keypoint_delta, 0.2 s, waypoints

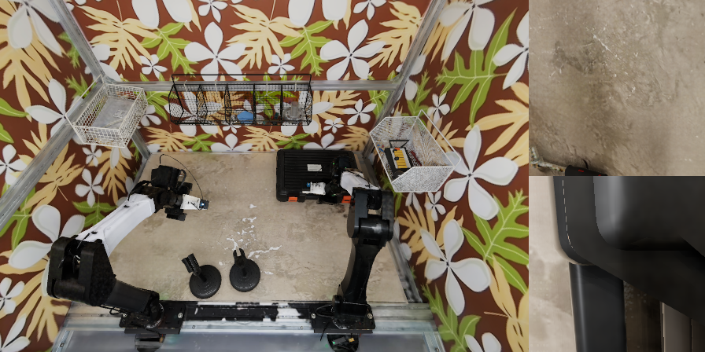R 228 854 549, -29 92 26, 11 -24 97, 49. L -313 758 470, 8 89 46, -16 46 -87, 89. Camera 889, -1 79 62, 100 2 0

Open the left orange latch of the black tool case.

R500503500499501496500499504 L500500500499502496500498504
